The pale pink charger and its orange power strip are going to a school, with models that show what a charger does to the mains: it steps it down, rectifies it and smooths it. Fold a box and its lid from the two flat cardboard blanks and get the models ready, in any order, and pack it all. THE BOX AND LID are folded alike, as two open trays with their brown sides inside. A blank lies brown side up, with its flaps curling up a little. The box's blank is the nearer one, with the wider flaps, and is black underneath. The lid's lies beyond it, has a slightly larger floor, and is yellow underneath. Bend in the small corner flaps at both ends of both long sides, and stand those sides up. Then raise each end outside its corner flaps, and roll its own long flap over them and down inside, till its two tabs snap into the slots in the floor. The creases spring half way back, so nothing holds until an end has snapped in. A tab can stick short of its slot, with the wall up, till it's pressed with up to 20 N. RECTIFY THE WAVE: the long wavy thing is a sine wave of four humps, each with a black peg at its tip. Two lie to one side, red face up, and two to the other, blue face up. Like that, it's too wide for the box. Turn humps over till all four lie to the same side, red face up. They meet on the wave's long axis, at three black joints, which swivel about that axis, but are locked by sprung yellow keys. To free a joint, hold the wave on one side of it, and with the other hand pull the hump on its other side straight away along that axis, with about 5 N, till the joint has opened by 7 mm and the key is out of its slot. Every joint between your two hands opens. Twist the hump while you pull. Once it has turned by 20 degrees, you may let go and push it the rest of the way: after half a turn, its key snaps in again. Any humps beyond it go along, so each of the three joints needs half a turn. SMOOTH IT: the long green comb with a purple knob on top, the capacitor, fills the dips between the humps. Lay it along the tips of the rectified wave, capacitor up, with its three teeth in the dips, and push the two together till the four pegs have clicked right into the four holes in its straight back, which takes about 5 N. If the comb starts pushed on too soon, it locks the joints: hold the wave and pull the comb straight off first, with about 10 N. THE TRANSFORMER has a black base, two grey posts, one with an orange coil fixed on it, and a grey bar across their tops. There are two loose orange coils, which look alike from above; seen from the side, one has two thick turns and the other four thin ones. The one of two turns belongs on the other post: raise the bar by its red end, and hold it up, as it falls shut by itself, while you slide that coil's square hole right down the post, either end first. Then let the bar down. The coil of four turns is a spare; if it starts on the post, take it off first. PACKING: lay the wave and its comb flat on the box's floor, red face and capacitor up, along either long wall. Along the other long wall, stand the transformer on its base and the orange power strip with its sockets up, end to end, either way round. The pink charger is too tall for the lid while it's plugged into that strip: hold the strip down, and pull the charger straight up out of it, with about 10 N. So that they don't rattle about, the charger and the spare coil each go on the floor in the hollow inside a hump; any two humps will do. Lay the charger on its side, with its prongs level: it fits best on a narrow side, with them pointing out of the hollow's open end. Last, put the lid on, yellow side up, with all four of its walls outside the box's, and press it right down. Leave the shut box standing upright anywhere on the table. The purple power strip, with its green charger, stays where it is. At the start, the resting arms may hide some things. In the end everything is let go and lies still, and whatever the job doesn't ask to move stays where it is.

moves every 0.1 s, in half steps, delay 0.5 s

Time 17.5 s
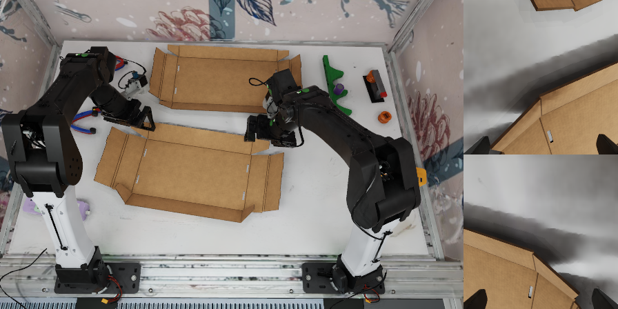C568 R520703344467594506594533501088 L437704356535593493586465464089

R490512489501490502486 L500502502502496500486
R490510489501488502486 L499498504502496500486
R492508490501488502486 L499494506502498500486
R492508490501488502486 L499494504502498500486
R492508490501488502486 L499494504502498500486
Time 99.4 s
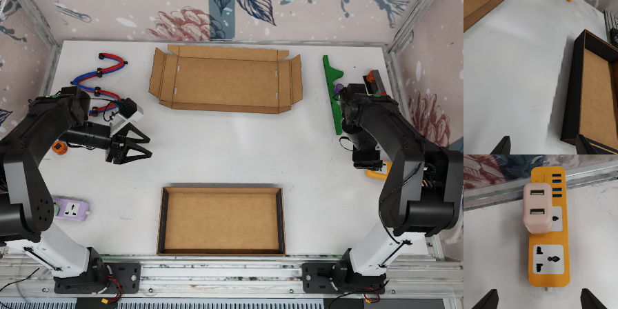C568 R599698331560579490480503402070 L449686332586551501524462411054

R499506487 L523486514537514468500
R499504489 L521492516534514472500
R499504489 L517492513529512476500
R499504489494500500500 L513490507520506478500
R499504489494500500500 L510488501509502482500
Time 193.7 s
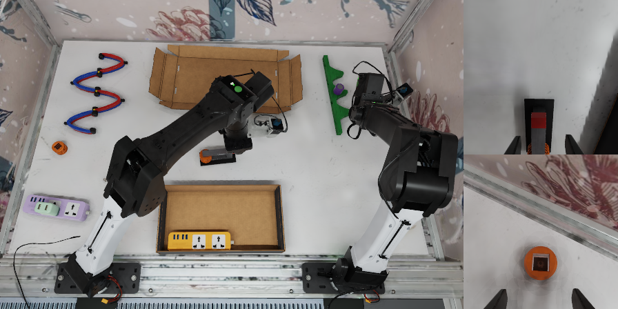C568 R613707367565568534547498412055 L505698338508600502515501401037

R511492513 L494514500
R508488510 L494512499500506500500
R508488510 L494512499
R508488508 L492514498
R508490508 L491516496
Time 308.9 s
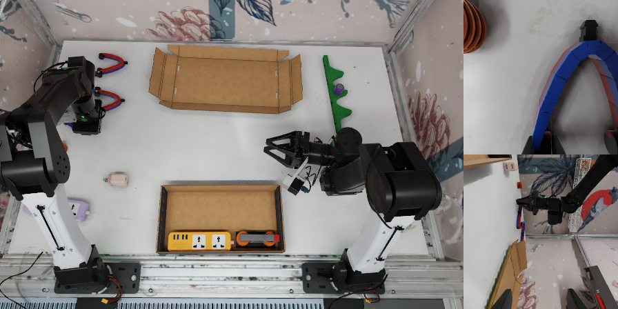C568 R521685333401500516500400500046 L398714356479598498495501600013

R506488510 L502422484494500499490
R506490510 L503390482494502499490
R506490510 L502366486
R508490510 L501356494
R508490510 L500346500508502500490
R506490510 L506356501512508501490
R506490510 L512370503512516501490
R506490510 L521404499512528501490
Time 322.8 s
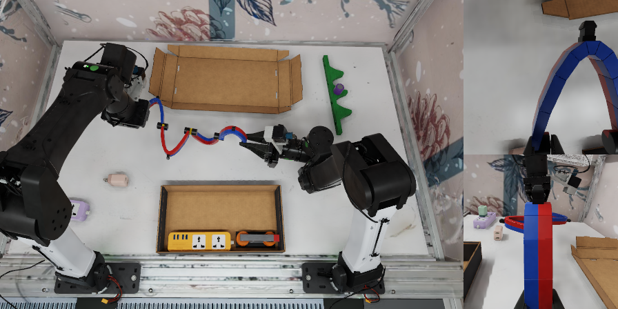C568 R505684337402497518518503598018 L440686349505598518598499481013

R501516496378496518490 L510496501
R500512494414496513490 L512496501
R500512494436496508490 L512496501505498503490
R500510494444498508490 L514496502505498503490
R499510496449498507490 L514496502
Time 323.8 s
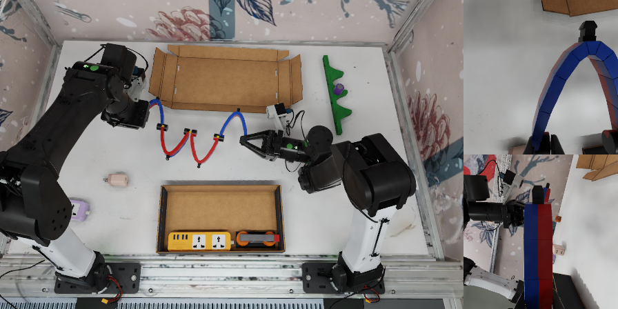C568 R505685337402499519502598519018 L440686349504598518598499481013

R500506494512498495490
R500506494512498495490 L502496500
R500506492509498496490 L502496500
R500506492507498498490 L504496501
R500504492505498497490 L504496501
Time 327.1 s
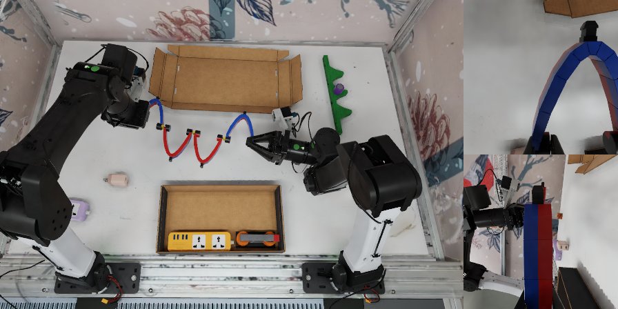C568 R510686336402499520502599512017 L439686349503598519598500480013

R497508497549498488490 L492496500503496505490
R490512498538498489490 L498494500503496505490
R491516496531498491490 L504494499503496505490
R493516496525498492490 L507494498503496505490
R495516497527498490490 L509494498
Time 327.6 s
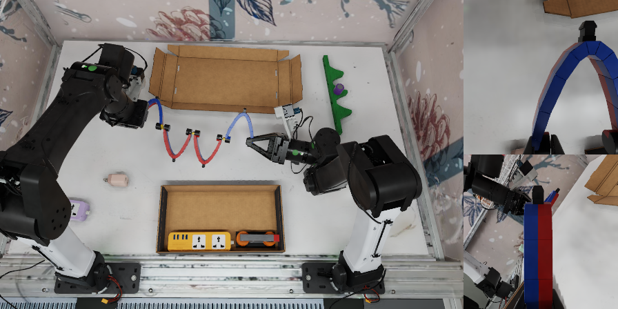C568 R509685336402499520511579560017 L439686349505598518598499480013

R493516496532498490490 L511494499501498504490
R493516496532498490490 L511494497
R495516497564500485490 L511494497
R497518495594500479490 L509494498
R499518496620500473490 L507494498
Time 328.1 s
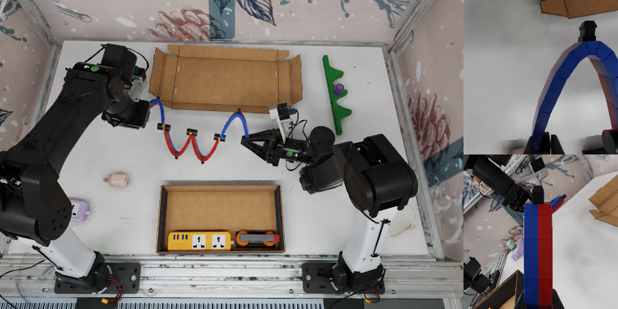C568 R506685337402498519514563576018 L440686349505598518598499480013

R501516496634502470490 L509494498
R501516496640502470490 L509494498
R500516498644502469490 L509494496
R500516498644502469490 L509494496
R500516498646504469490 L509494496
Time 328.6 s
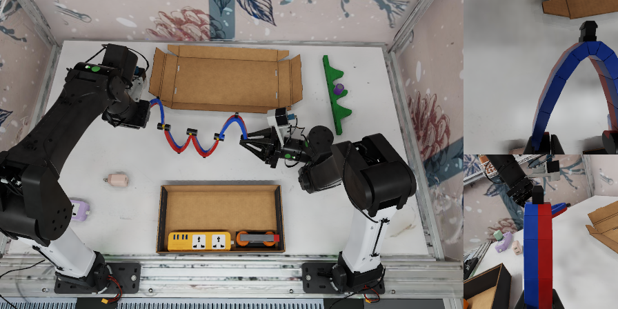C568 R506685337402498519517531593017 L440686349504598519598500481013

R502516499646504469490 L509494496
R502516500646504469490 L510496494
R502516500612502475490 L510496492
R500516500579502481490 L510496492
R500514500557502486490 L512496493
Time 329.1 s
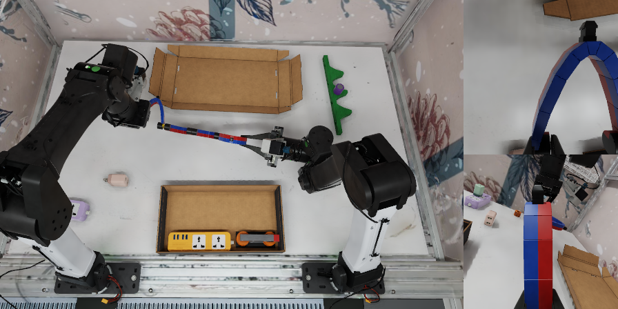C568 R505685336402498517516447584017 L440686350503598519598500482013

R500514500549502488490 L512496493
R500514500546502489490 L513496491
R500514500544502489490 L513496491
R500512500542502490490 L513496491
R500510500540502490490 L513496491
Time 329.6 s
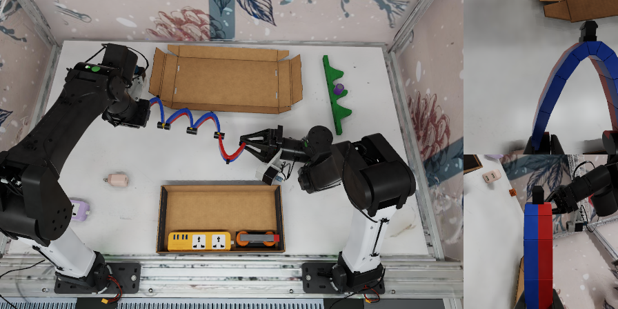C568 R505685336401499517506404527017 L440686350503598520598500482013

R500510500516502494490 L512496493
R500508500492502498490 L510496494
R502508499485502500490 L505494495
R504508499486502498490 L507494498
R504508501490502499490 L507494498
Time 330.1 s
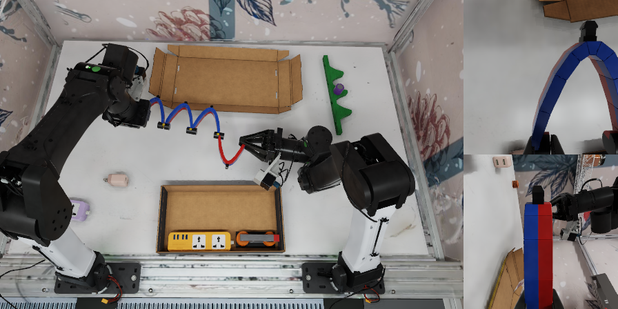C568 R505686336401499517501400500017 L440686350503598520598500482013

R504508501492502498490 L507494498
R504508501492502498490 L507494498
R504508501492502498490 L507494498
R504508501492502498490 L506494500
R504508501494502499490 L506494500
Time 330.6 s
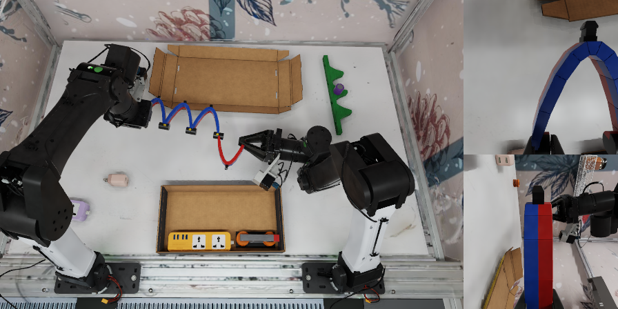C568 R505686336401499517501400497017 L441686349503598520598501482013

R504508501494502499490 L506496500
R504510501492502498490 L506496500
R504510501494502499490 L506496500
R504510501494502499490 L506496500
R504510501494502499490 L506496500
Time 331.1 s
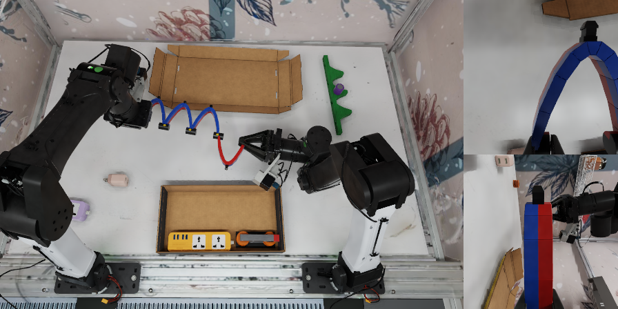C568 R505685336401499516501400498017 L440686349502598519598501482013

R504510501494502499490 L506496501502502499524
R504510501494502499490 L506498501502502499524
R504508501494502499490 L506498501502502499519
hold
R500492498 L494508500
R501490496 L494508500
R501488496506500501490 L495478497495500503500
R501488496506500501490 L498450491493498504500
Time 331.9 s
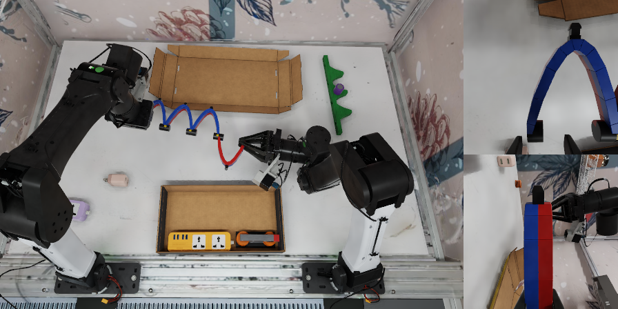C568 R505687336401500517500400502018 L442685349503598520598501482035

R501488496508498502490 L499438487491498504500
R501486496508498502490 L522468479490496506506
R501486496508498502490 L544502472490496508506
R499486496508498502490 L552520476492496508500
R499486496480498507490 L558524484496496507506
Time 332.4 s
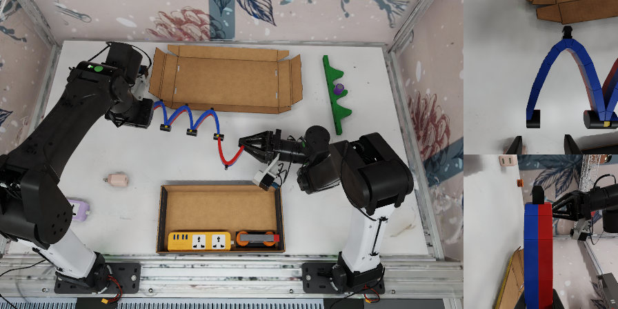C568 R505688336402501518499400504018 L443682350504597522599500483035

R501486496451498512490 L556526492499494506506
R501486496432498516490 L558530492500494506500
R501486496441498514490 L544532497498496508500
R499486496445498513490 L534534503498496508506
R501486496451498512490 L525536506498496510506
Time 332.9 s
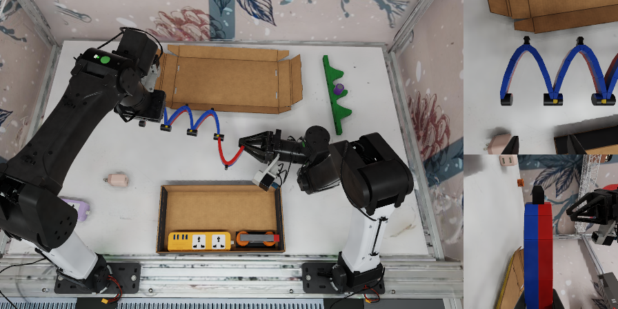C568 R505688336402501518500400506018 L454671347506597524598498482042

R501484496456498511490 L523536506498498510500
R501484496462498511490 L524536504498500510500
R499484496471498509490 L517536506498500510500
R499482496477498509490 L510536509498498510500
R501482496482498508490 L508536510498498510500
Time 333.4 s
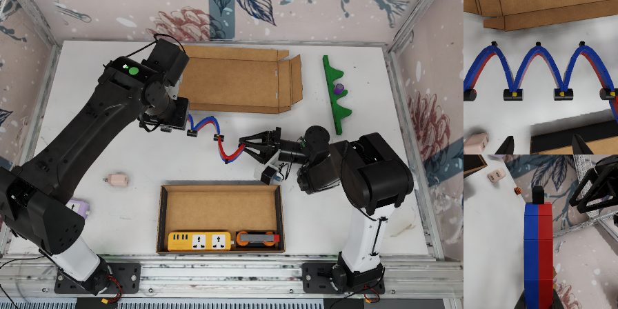C568 R505689336402502518506409541017 L466671343508596526598497482050

R501482496484498506490 L506534510498500510500
R501482496486498507490 L508534510498500510500
R499482496488498507490 L508534510497500512500
R501482496494498507490 L503536511497500512500
R501482496455498513490 L495536511495500511500
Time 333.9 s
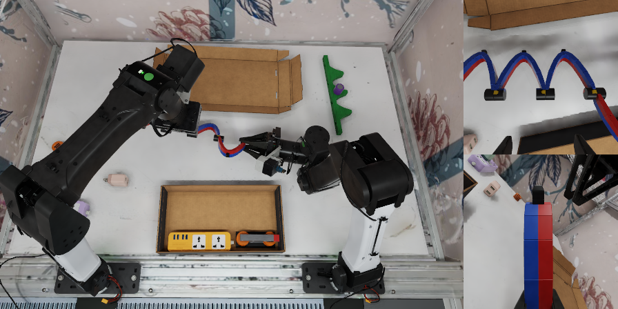C568 R505689336402502518510423563017 L472672341508596526598497481051

R501482496418500520490 L489536512495500511500
R499482496384500526490 L486536513495500511500
R499482496366500530490 L486536513495500511500
R501480496358500532490 L488536514495500511500
R501480496353498533490 L488536514495500511500
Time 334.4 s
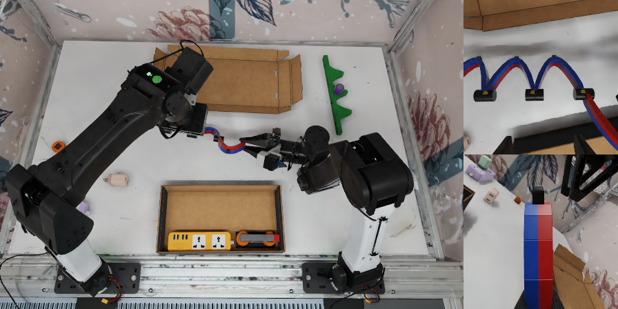C568 R505689336402502518512433574017 L475672340509596527598497481051

R501482496351498532490 L488536514495500511500
R501480496351498532490 L488536514495500511500
R499480496351498532490 L486534513495500511500
R499480496351500532490 L489530510496500509500
R499480496351500532490 L492516506499500506500
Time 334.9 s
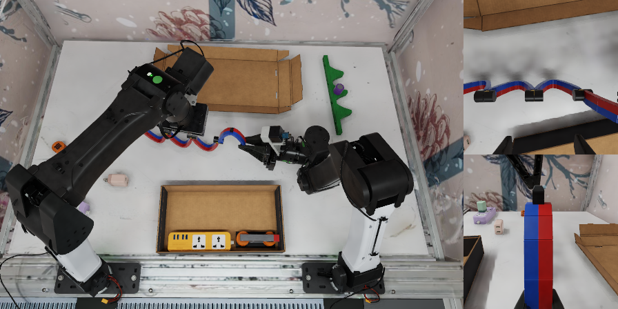C568 R505689337402502519519504598017 L476672340509596527598497481051

R501480496349500532490 L493508504
R501478496395498525490 L493508504
R501478496440498518490 L493508504
R501476496477498511490 L493508504
R501476496496498507490 L493508504
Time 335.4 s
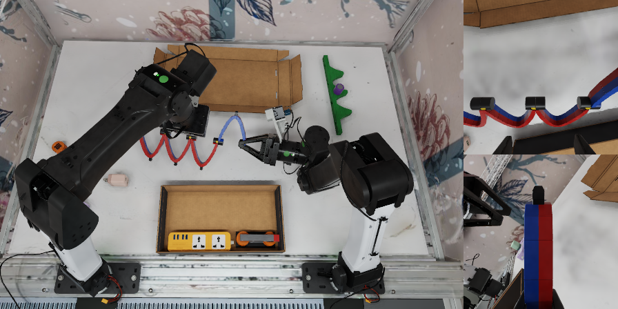C568 R505689337402503519512585552017 L476675341506597525598499481051

R501476496507498506490 L493508504
R499476496511498505490 L493508502
R499476496514498503490 L493508502
R499476496515498504490 L494508500
R501476496515498504490 L494508500
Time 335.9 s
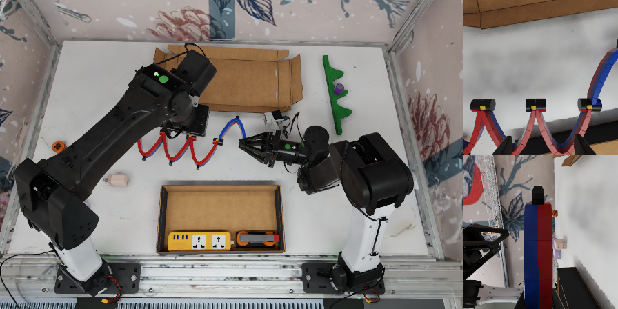C568 R505690337402503519502600495018 L475675341506597525598499481051

R501476496515498504490 L494508500
R501476496516498502490 L494510500
R501476496518498503490 L494508500
R501476496518498503490 L494510500
R501476496518498503490 L494508500
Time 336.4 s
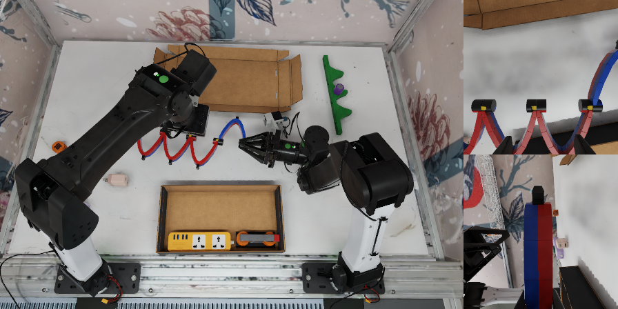C568 R505690337402503519502600491018 L475675341505597525598499481051

R499476496518498503490 L494510500
R499476496518498503490 L494510500
R501476496518498503490 L494508500
R501476496518498503490 L494510500
R501476496518498503490 L494510500
R499476496518498503490 L494510500
R501476496518498503490 L494510500
R501476496518498503490 L494510500
R501476496518498503490 L494508500
R499476496518498503490 L494508499
R499476496518498503490 L497506497
R501476496518498503490 L497506497
R501476496517498504490 L499504498
R501476496517498504490 L499504498
R501476496515498504490 L499504498
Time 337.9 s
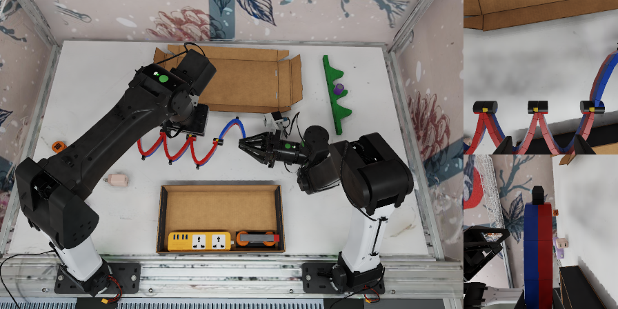C568 R505690337402503519502600491018 L475675342505597525598500481051

R501478496514498502490 L499504498
R501480496514498502490 L499504498
R499480496514498502490 L499504498
R499480496514498503490
R501480496514498503490
R501480496514498503490
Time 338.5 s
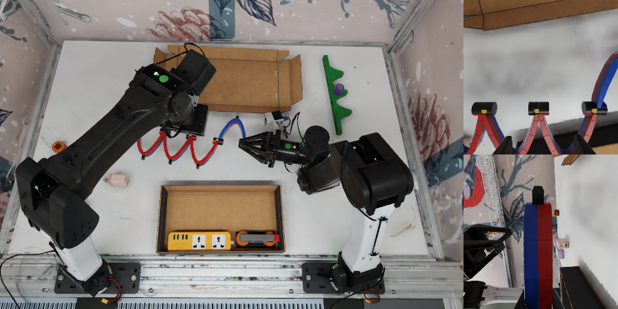C568 R505689337402503519501600493018 L475676342505597525598500481051

R501480496514498503490
R499480496512498503490
R499482496512498501490
R501482496512498501490
R501482496512498503490
R501480496512498503490
R499480496514498503490
R501480496514498503490
R501480496514498503490
R501480496512498503490
R499482496512498503490
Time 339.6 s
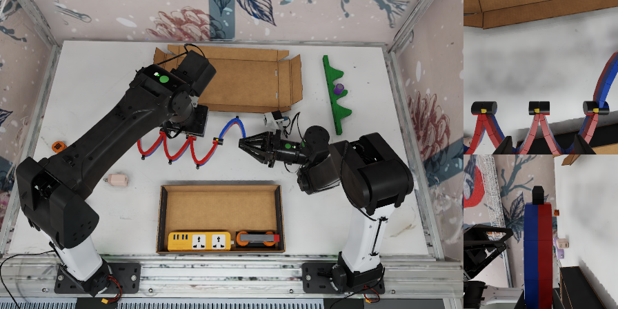C568 R505689337402503519501600493018 L475676341504597525598500481051

R499482496512498503490
R499482496512498503490 L503516503502502499500
R501482496512498503490 L506534508507502498500
R501482496512498503490 L505546505505502497500
R501482496512498501490 L506536508507502496500
R501484496510498501490 L508520510508502494500
R501484496510498502490 L508512510508500494500
R499484496510498502490 L506506508507500496500
R499484496510498502490 L505504505505500495500
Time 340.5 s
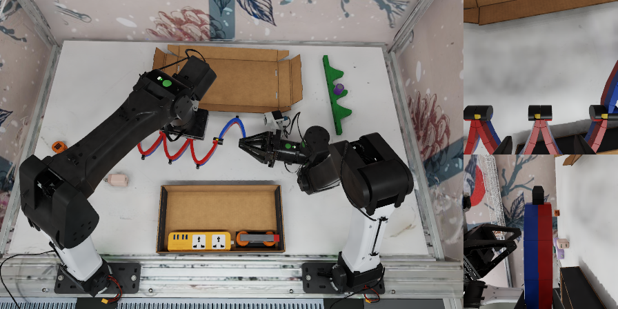C568 R505689337402502519501600494018 L474682341503597523598501480051

R499484496510498502490 L503502505505500497500
R500484498510498502490 L503502503
R500484498510498502490 L501504502
R500486498508498500490 L502506500
R499488496508498500490
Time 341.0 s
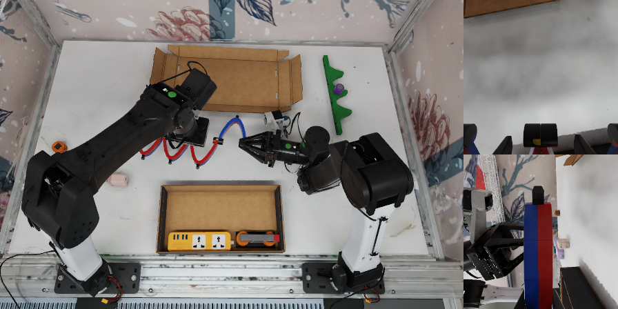C568 R505689337402502519501600494018 L474689341503597523598502480051

R499488496506498500490 L503490503
R501488496506498501490 L503486505
R500488498506498501490 L503486503
R500488498508498502490 L502486500
R499488498508498502490 L502486500
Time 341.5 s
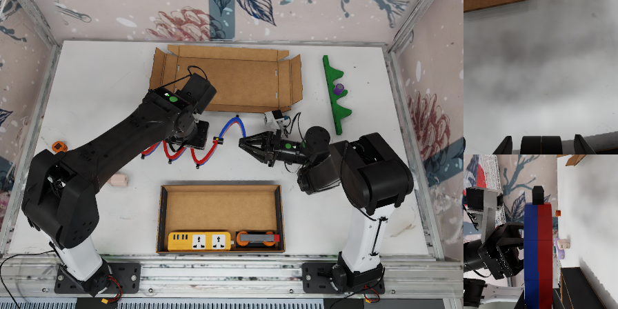C568 R505689337402501519501600495018 L474693341503597523598502480051

R499486498508498502490 L502486500
R499488498506498501490 L502486500
R500490498506498501490 L502486500
R500490498506498501490 L502486500
R500488498506498501490 L502488500
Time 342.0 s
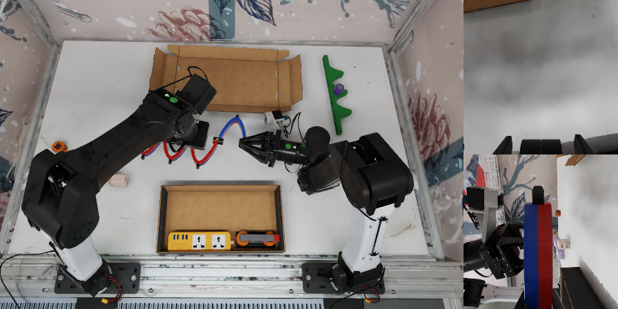C568 R505689336402501519501600496018 L474693341503597524598502480051

R499490498506498501490 L502488500
R499488498506498501490 L502488500
R499488498506498501490 L502488500
R500490498506498501490 L502488500
R500490498506498501490 L502488500
R500488498506498501490 L502488500
R499488498506498501490 L502488500
R499490498506498501490 L502488500
R499490498506498501490 L502490500
R500488498506498501490 L502494500
R500490498506498501490
R500490498506498501490
R499488498506498501490
R499490498506498501490 L500500500498500500460
R499490498506498501490 L500500500498500500460
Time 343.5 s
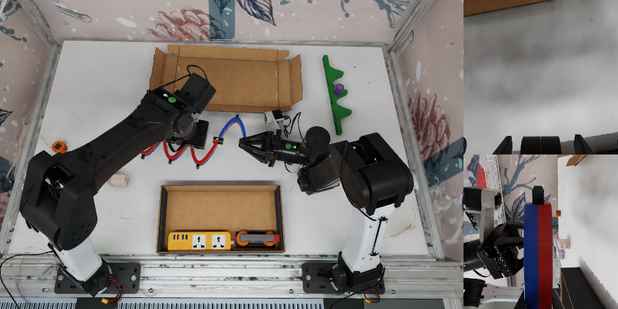C568 R505688336402501519501600496018 L474692341504597525598501480051

R500488498506498501490 L500500500498500500467
R500488498506498501490 L502500500498500500475
R500490498506498501490 L502500500498500500475
R499490498506498501490 L502498500500500500475
R509484490510496501490 L495498503
R519478484512494501490 L486496505500502498490
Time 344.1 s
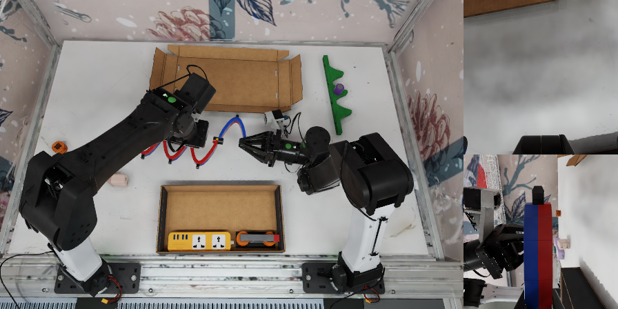C568 R505688336402501519501600496018 L474692341504597525598501480026

R525480484512494501490 L480498505
R529480483512494501490 L471500507500500500490
R524480486512492501490 L467498508
R518482486512494501490 L465498508499498506490
R515482489510494501490 L461496507500496506490
R511482488510494501490 L466496504500496506490
R509482488510492501490 L468496504500496506490
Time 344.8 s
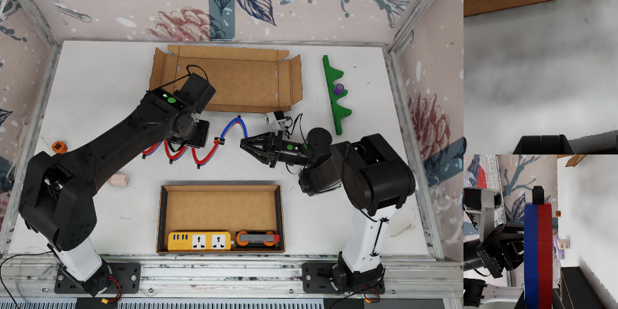C568 R506688336402501520501600496018 L475692341507597525598499479026

R509484490510494501490 L468498504500496506490
R509484490536494495490 L468498504499496506490
R509484490562494491490 L468498504499496506490
R509484490584494486490 L468498504499496506490
R509484490595494485490 L468498504499496506490
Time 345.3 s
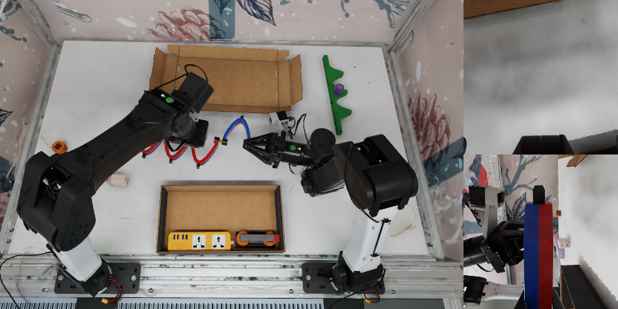C568 R508688335402501520500600497017 L475692341508596525597498478026

R509486490601494483490 L468498504499494506490
R511486490603494483490 L470498505499496506490
R504486493597494486490 L477500502498494508490
R497486497586496487490 L483500502498494508490
R490488498578496487490 L489500501498494508490
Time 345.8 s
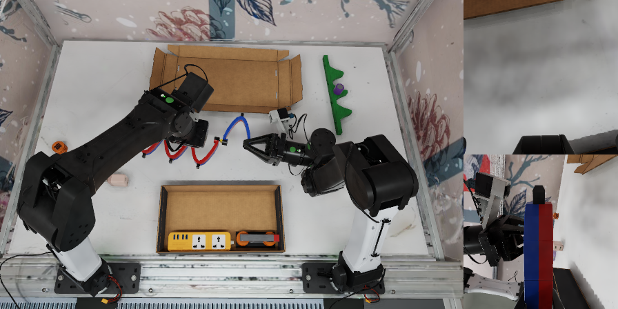C568 R508688335402501520505598519017 L475692341508596525597498478026

R485486500573496490490 L494498500499494506490
R489486501556496492490 L496498501500496506490
R493488502580498487490 L499500504501496504490
R497490503606498482490 L500500502
R497490503632500478490
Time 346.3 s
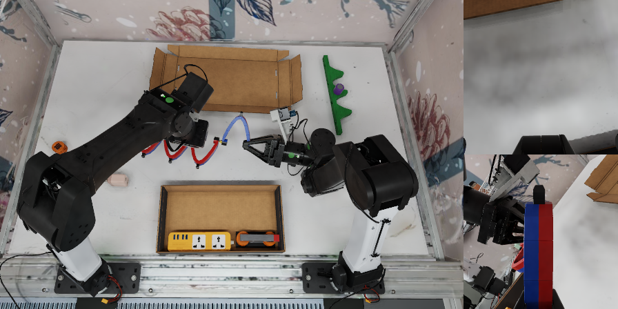C568 R507687335402501519513576564017 L475692341508596525597498478026

R499490504644500477490
R499488504651498475490
R499488504655498474490
R499488504657500474490 L502502499
R501490504655500474490 L502504499
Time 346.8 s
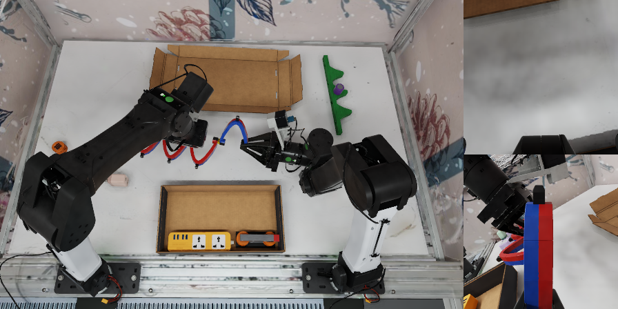C568 R506687335402500518517540590017 L474691341506597525598499478026

R501490504655500474490 L505506497
R501490504655500474490 L505508497
R499496506625500478490 L505508497
R498500510595500483490 L505510495
R497502512563500489490 L505510495
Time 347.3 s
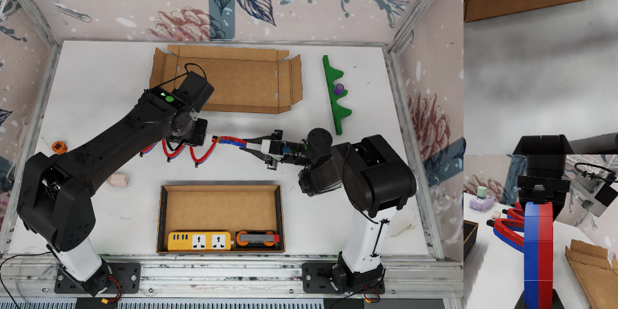C568 R505687335402500518516455588017 L473691342504596527598501480026

R495500511552500491490 L505512495
R496500509548500492490 L507512496
R496500507548500492490 L510512494
R498500510548500492490 L510512494
R498498508546500491490 L510512494
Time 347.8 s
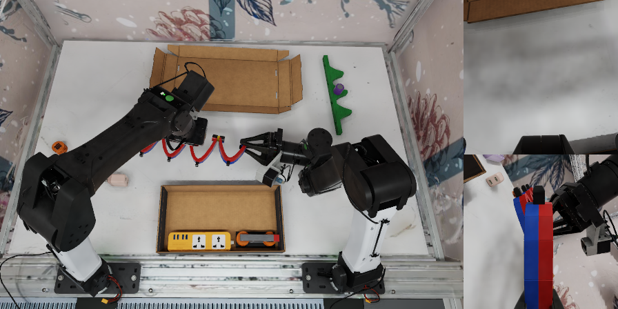C568 R505687335402500517506406534017 L473690342504596527598501481026

R498498508543500493490 L508512494496504501490
R499498506519500497490 L508512494496504501490
R500498506496500501490 L503514495496504501490
R500498506489500501490 L503514495496504501490
R500498506491500502490 L503514495496504501490
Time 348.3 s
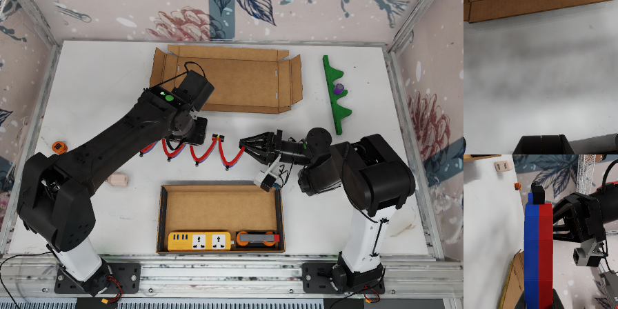C568 R505687335402500517501400507017 L473690342504596527598501482026

R500498506494500500490 L503514495496504501490
R500498506 L503514495496504501490
R500500506 L503514495496504501490
R500500506 L503514495496504501490
R500500506 L503514495496504501490
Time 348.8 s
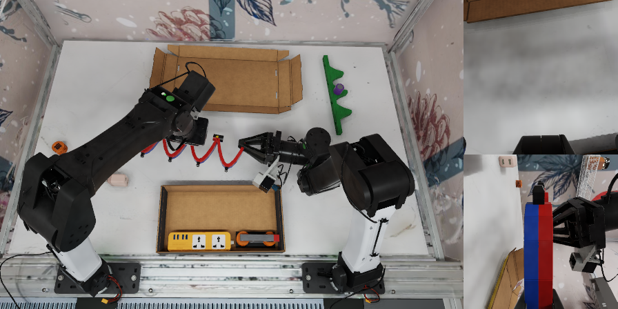C568 R505687335401500517500400498017 L474690342505596527598501482026

R500498506 L503512495496504501490
R500498506 L503512497
R500498506 L503510497
R500496506 L500508498
R500494506 L500506498
R500494506 L500506498
R500494506 L500506498
R500494506 L500506498
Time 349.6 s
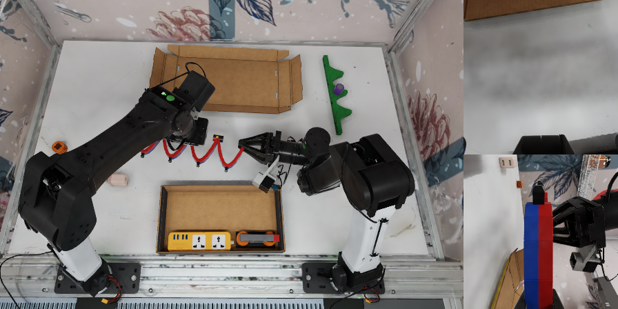C568 R505687335401501517499400500017 L474690342505596526598500482026

R500494506 L500506498
R500494506 L500504498
R500494506 L499504498
R501494504 L499504498
R499494504 L499504496
R501494502 L499504496
R501494502 L499504496
R501494502504500501533 L499504496
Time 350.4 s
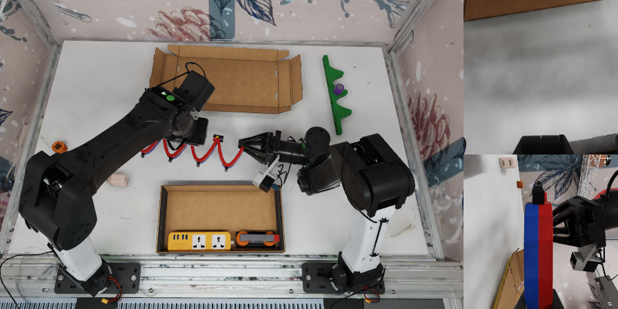C568 R505688335401501517499400502017 L474691342505596526598500482026

R500494502504500501533 L499504496
R500496502502500500526 L499504496
R501504496 L502496500
R501508496 L503492503
R501508496 L504492501
R501508496 L503492503
R529506485498498500500 L503492503
